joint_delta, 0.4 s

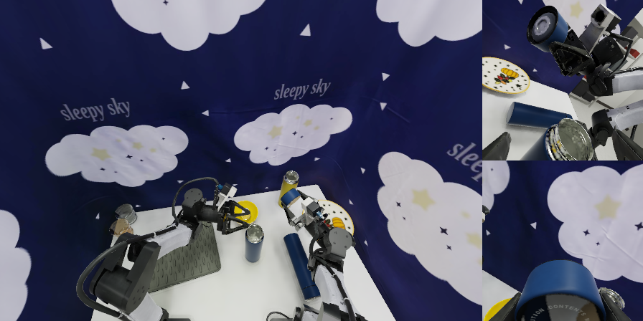R joints -21 67 21 61 -54 -1, 325 -209 283, 82 55 16, 51 -83 24, 65. L joints -21 97 46 49 78 -33, 283 -52 233, -13 -99 -1, -82 10 57, 91. Camera -59 -38 865, 70 0 -72, 0 -100 0

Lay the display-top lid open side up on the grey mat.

R500500500500500500459 L452605684483489245501
